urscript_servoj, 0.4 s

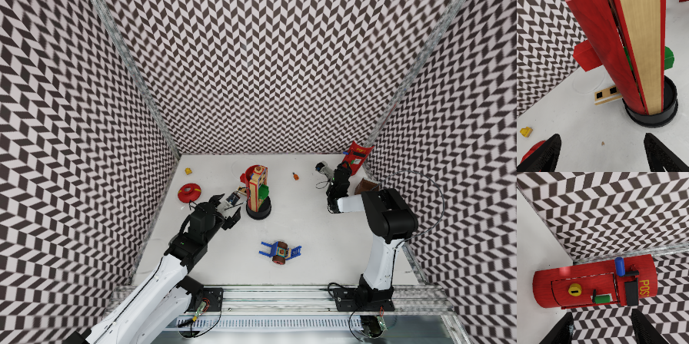R joints 6 119 55 62 37 -80, 524 -344 135, 86 -51 -5, -2 -14 99, 54. L joints -25 48 30 -6 -4 26, 292 180 193, 85 -33 -42, -50 -76 -41, 77. Camera -44 66 797, 63 1 -78, 0 -100 -1
servoj([0.1124, 2.0799, 0.9547, 1.0740, 0.6472, -1.3947]) # right
rq_move(104) # right
servoj([-0.4441, 0.8447, 0.5322, -0.1011, -0.0642, 0.4457]) # left
rq_move(40) # left

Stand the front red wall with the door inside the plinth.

servoj([0.1022, 2.1639, 0.9973, 1.1523, 0.7904, -1.5259]) # right
rq_move(105) # right
rq_move(38) # left
